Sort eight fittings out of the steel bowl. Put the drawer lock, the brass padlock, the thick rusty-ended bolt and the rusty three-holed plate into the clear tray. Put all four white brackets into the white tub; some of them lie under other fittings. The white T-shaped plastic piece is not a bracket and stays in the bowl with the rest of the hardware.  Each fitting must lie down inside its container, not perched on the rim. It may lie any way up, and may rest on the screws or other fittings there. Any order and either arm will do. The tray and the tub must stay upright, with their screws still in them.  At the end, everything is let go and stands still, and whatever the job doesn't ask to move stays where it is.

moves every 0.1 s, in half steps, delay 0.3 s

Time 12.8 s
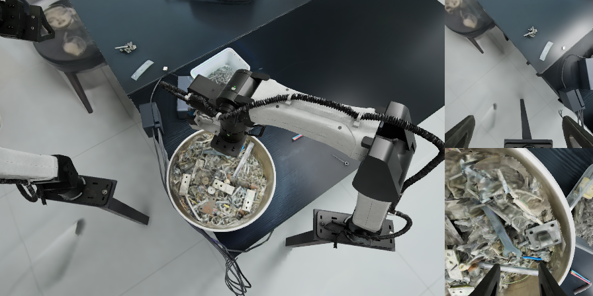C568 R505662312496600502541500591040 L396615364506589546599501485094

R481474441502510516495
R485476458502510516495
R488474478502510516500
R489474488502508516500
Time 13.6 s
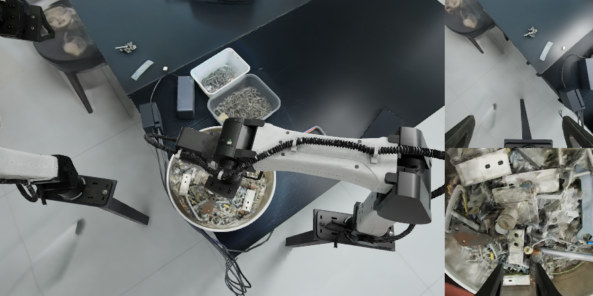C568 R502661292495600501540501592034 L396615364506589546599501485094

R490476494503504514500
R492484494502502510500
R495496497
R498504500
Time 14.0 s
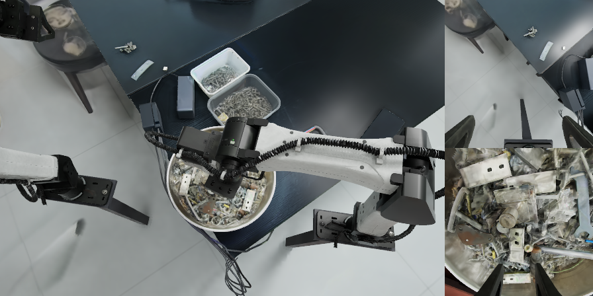C568 R502659291492600502541501591034 L396615364506589546599501485094

R500506500
R500504500
hold
hold
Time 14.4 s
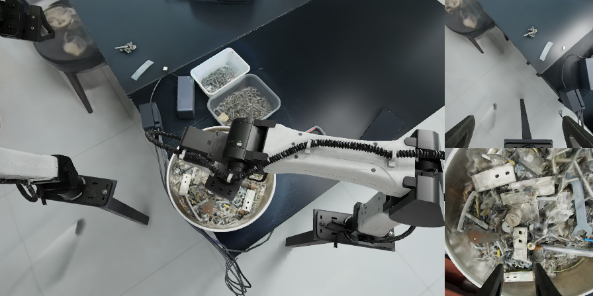C568 R501658291488599503542502591034 L396615364506589546599501485094

R500514500499500494500
R500524502498498490500
R500546502496498484500
R499566502495496479500
R500568502495498479500
R500558502496498483500
R500540502497498488500
R500534502498498490500
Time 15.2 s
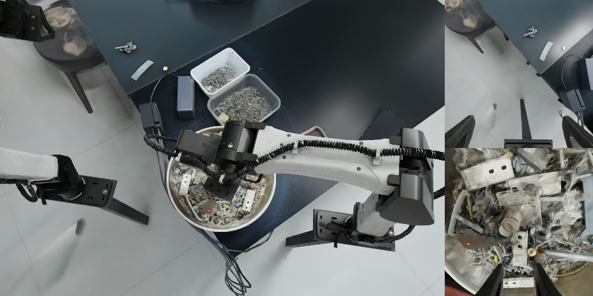C568 R501663291494600502542501591034 L396615364506589546599501485094

R502528501498496490500
R504526501498498490500
R504520501498498492500
R504518501498498492500
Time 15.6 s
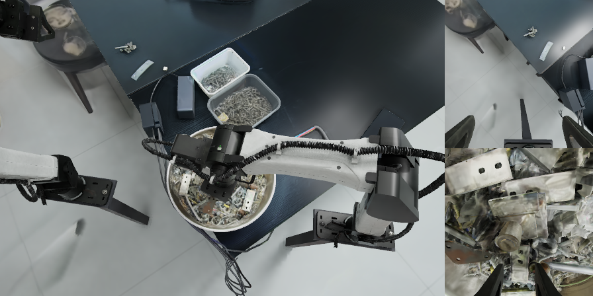C568 R500668291498600501542500591034 L396615364506589546599501485094

R504518501498496492500
R504518501499496494500
R504514501499498494500
R502508501
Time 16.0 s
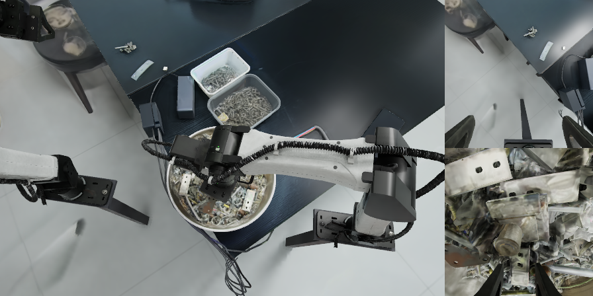C568 R500668291498600500542500591034 L396615364506589546599501485094

R502504501500498498467
R502502501500498498467
R502500501500498498481
R502500501500500498481
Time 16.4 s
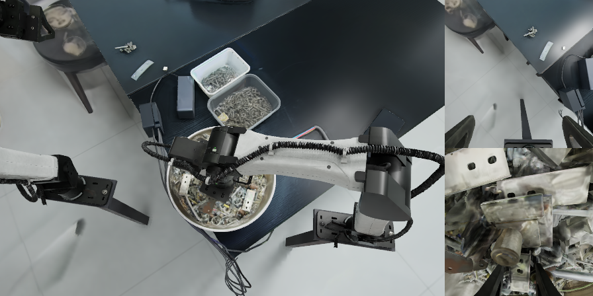C568 R500670291500600500542500591027 L396615364506589546599501485094

R502500500500500498481
R502492500
R502482500
R502460500
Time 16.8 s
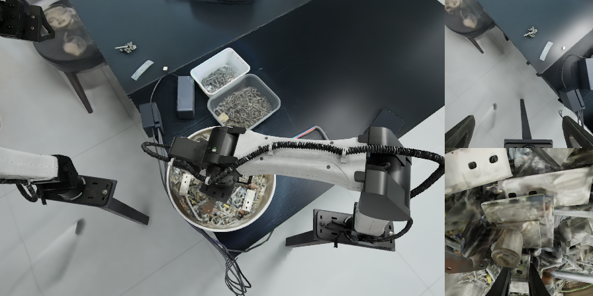C568 R500670291500600500541500591020 L396615364506589546599501485094

R502438500
R503412520500504502490
R507398537500506502490
R515414585502512501490
R521438627502518501490
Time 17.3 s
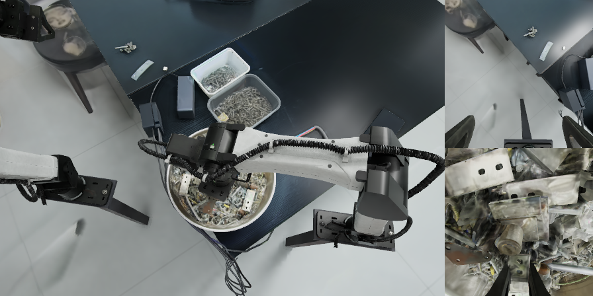C568 R499665291500600500541500591020 L396615364506589546599501485094

R528472652504522499490
R524488661504522501490
R517494659508520506490
R509494659511518510490
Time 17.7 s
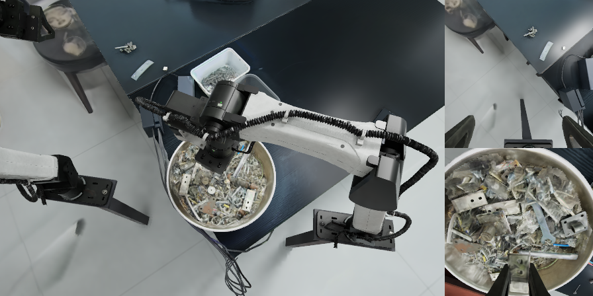C568 R498653307495600502548500588020 L396615364506589546599501485094

R506500657516518515490
R504506658521518517490
R502514656528518520490
R492514665533520527490
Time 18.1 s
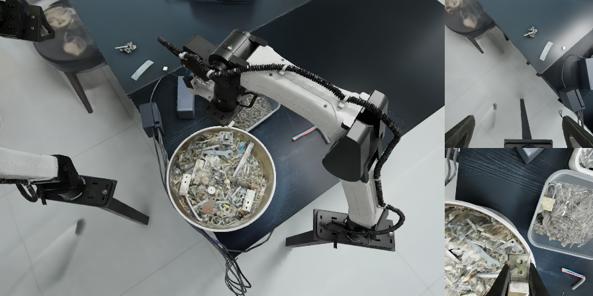C568 R501654334493600506560500580020 L396615364506589546599501485094

R484514673538520530490
R479510679543520532490
R477506673544520534490
R477500663541518533490
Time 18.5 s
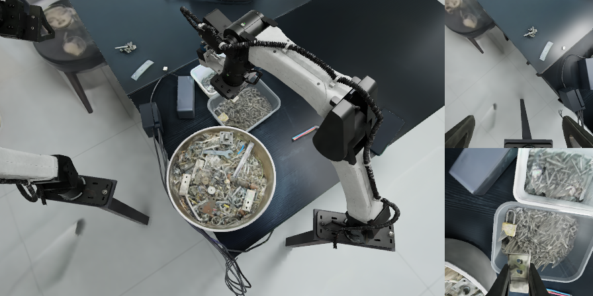C568 R505662359487598515570498571020 L396615364506589546599501485094

R476490642539514532490
R474482626536512528490
R476476593529508524490
R475468572524506523490
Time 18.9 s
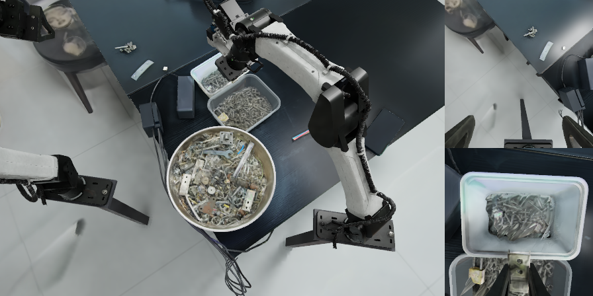C568 R505668379480594528577497564020 L396615364506589546599501485094

R479466549519504518490
R481464538516504515490
R483464531516502513490
R484468529514502513490
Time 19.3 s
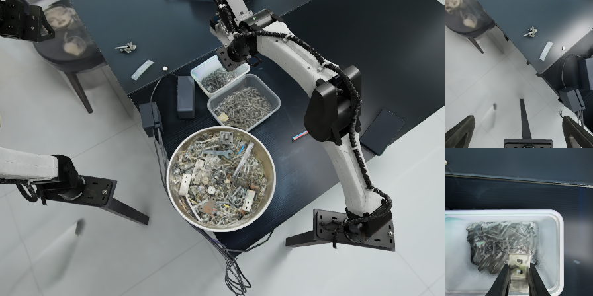C568 R504671390476590536579496561020 L396615364506589546599501485094

R485470524511502512490
R487472524511502512490
R489474521511502510490
R492478516508502508490
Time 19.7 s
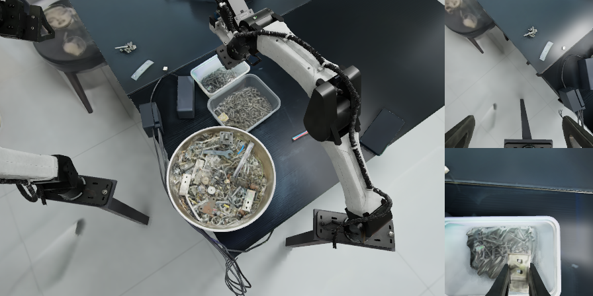C568 R504670391475589538580496560020 L396615364506589546599501485094

R494482510506502507490
R495486503
R496488501
R499490496
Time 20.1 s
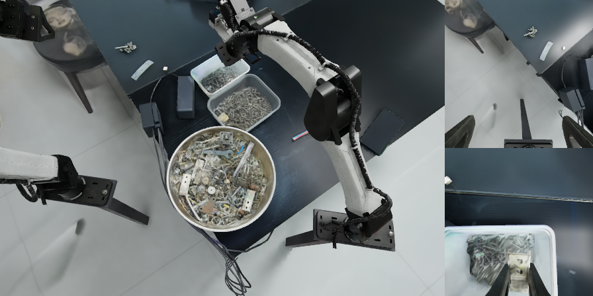C568 R503668394473587542580496560020 L396615364506589546599501485094

R499492496
R499492496
R501492496
R499492496
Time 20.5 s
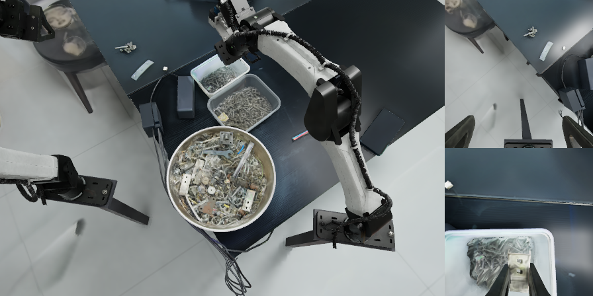C568 R502667395472586543580496560020 L396615364506589546599501485094

R501494496
R501494498
R501494498
R501494498
R501494498
R501494498
R501494498
R500496500
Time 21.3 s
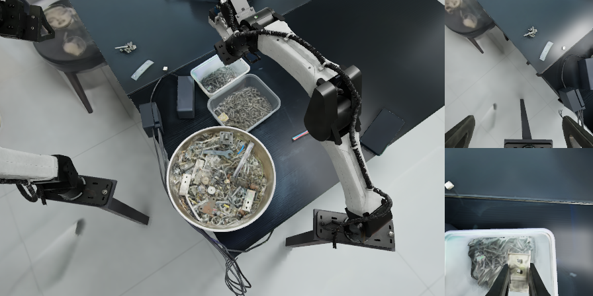C568 R502668394472586543580497559020 L396615364506589546599501485094

hold
hold
hold
R500512500498500499490
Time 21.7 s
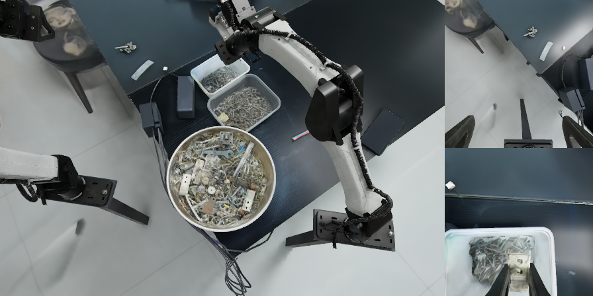C568 R502667394471586543580497559020 L396615364506589546599501485094

R500522500497498497490
R500550500492498494490
R500580500489498490490
R502596500487498489490
R502612500484498487490
R502606500484498487490
R500590500487498491490
R500566500492498492490
R501552498492498494490
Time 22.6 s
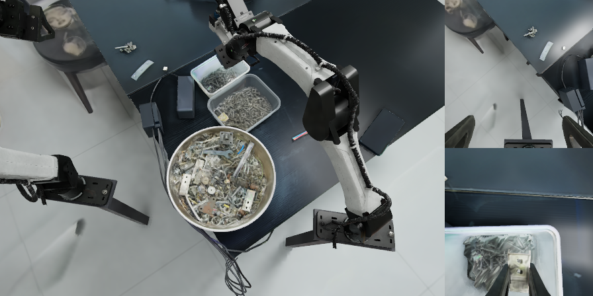C568 R502673394473588540580497559020 L396615364506589546599501485094

R502550500494498493490
R502550500494498493490
R501550498492498494490
R501550498492498494490
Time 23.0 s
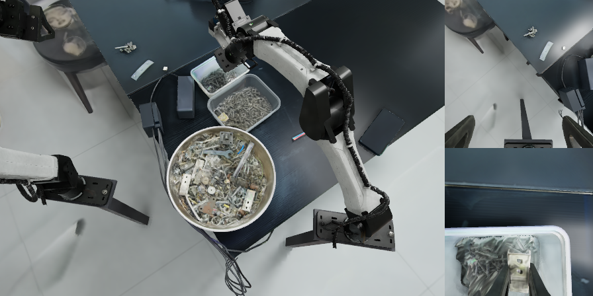C568 R502677394474589539580497559020 L396615364506589546599501485094

R503546497492498494514
R505536495494498493514
R505516495497498497512
R503502497
R503498497
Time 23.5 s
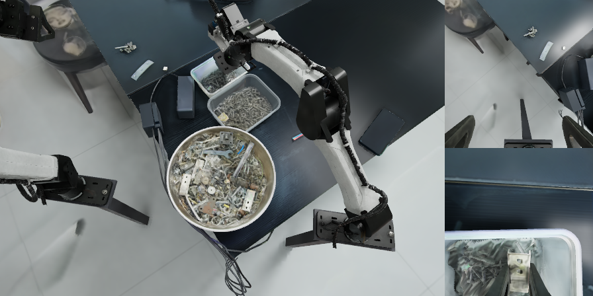C568 R502683394476590536580498560032 L396615364506589546599501485094

R503498497
R503488497
R503478497502500501500
R501452498505500503500
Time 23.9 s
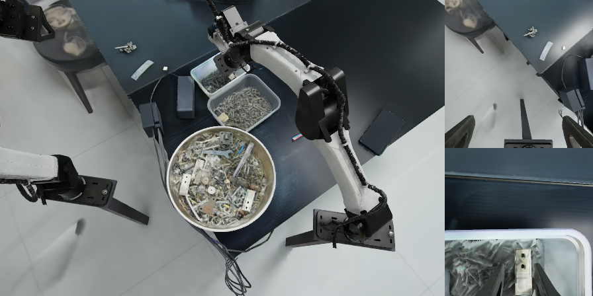C568 R502683394476590536580497560032 L396615364506589546599501485094

R501428498510500506500
R498390482512496507500
R495358462516494506500
R485356417513484501500
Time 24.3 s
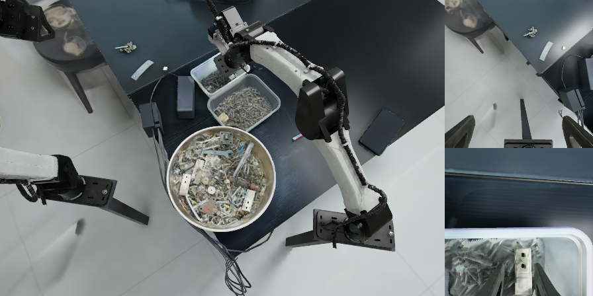C568 R502683394476590536580497560032 L396615364506589546599501485094

R480374377509478494500
R471416344500472485500
R470448332495468481500
R481470336492470477500
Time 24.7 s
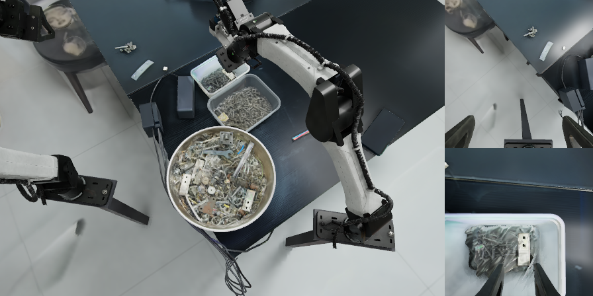C568 R503669388474589537578496563032 L396615364506589546599501485094

R495478340491472473500
R499472341494474475500
R499468339494472477500
R500466337492472477500
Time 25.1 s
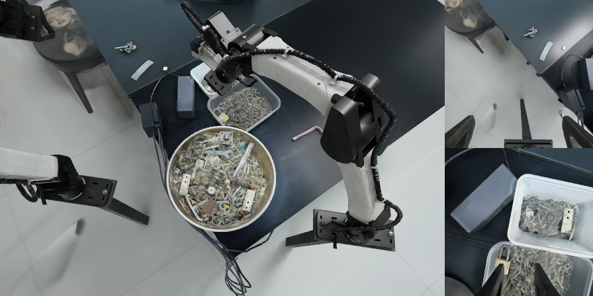C568 R496663361474593528564495577032 L396615364506589546599501485094

R501466339490472478500
R505472340490474478500
R511476338488474478500
R516478350489478480500
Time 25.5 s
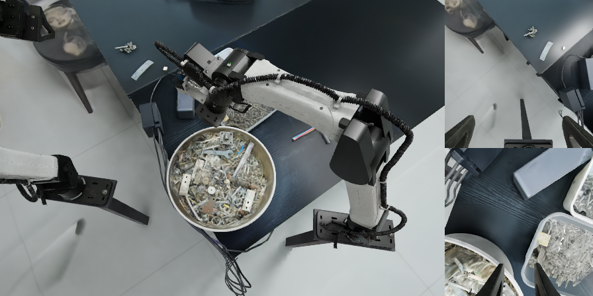C568 R491660332480597516546494589032 L396615364506589546599501485094

R515476362487480483500
R517476386488486486500
R517476403489490488500
R515474430492496494500
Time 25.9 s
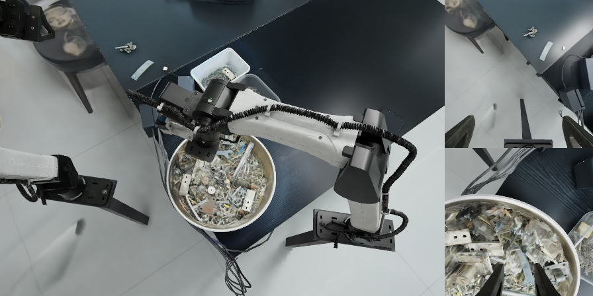C568 R488660311486599509530496595032 L396615364506589546599501485094

R512472450493500498500
R511470468
R510470481
R509470485
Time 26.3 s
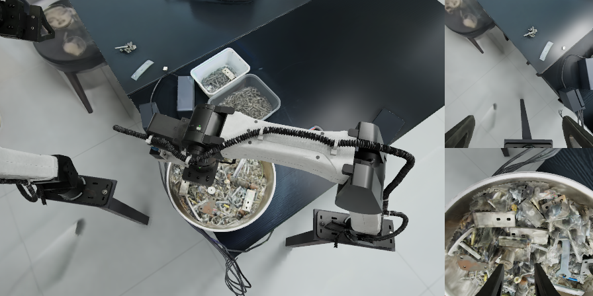C568 R488660298492600504521498598032 L396615364506589546599501485094

R507470486
R509472485
R507472486
R507474488
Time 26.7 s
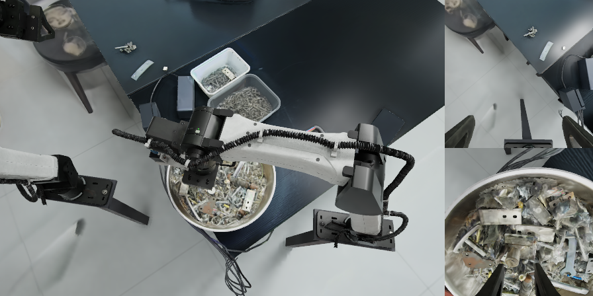C568 R488660296493600503521499598032 L396615364506589546599501485094

R504478493
R503486497
hold
hold
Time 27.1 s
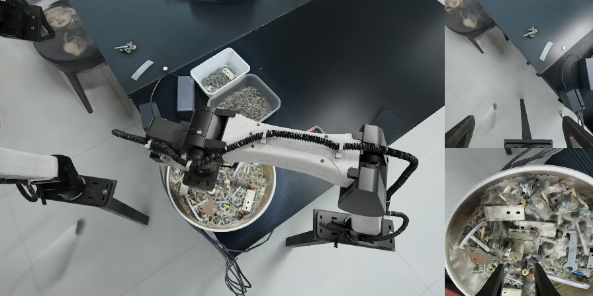C568 R489657295492600502523499597032 L396615364506589546599501485094

R500504500
R500504500
R498504500
R498504500
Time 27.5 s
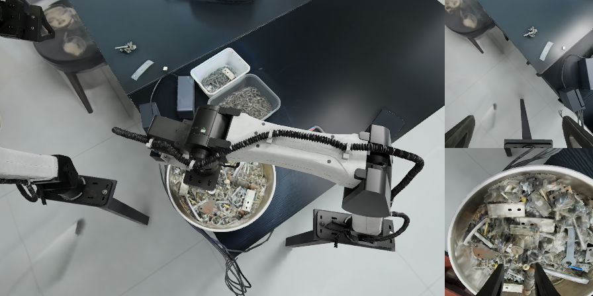C568 R489656294491600502523500597032 L396615364506589546599501485094

R498504500
hold
R498504500
R500504500
R500504500
hold
hold
R500504500
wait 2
R500512498499500496500
R501522498498502492500
R503540497497502486500
R505558497496504483500
R506562499495504481500
R506558499496504483500
R506548499496502484500
R506542499497502486500
R506534499497502488500
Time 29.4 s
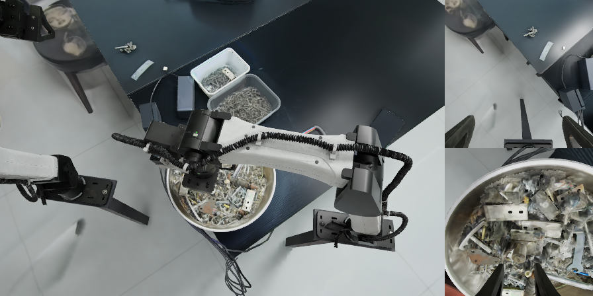C568 R489660294496600501523500597032 L396615364506589546599501485094

R506528499498502490500
R506522500498502492500
R506522500498502492500
R506520500498502492500
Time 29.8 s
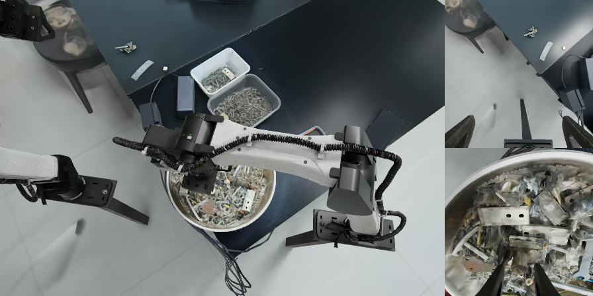C568 R489664294499600500524500597032 L396615364506589546599501485094

R506522500498502492500
R506518499499502494500
R506512499
R506506499499502496468
R506506499500502498468
R506506499500500498483
